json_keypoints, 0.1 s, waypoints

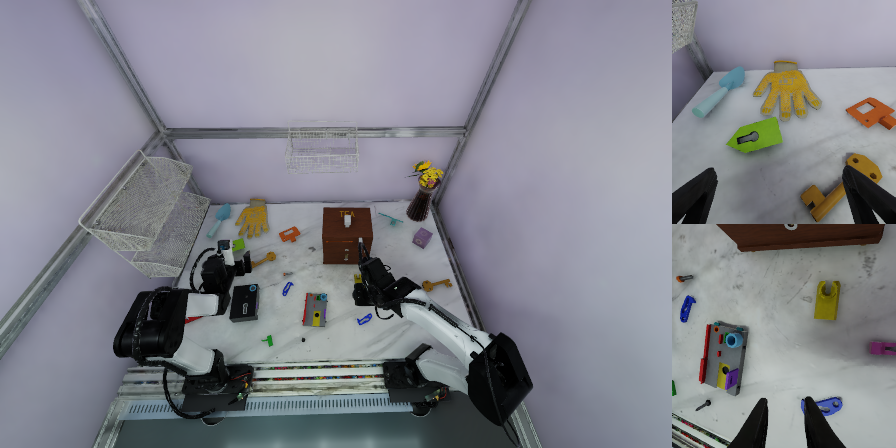R 223 -137 107, 35 34 -88, 12 -94 -31, 26. L 398 320 101, 94 5 -35, 4 -100 -4, 96. Camera -109 -49 904, 63 -2 -78, -3 -100 0
{"right": {"points": [181.0, -177.7, 211.9, 219.8, -115.5, 114.1, 225.3, -159.2, 99.5]}, "left": {"points": [285.1, 314.4, 142.4, 399.6, 262.4, 98.5, 395.4, 377.9, 103.3]}}

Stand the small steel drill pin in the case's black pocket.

{"right": {"points": [180.0, -97.6, 212.2, 194.9, -58.7, 97.3, 192.9, -104.1, 90.8]}}
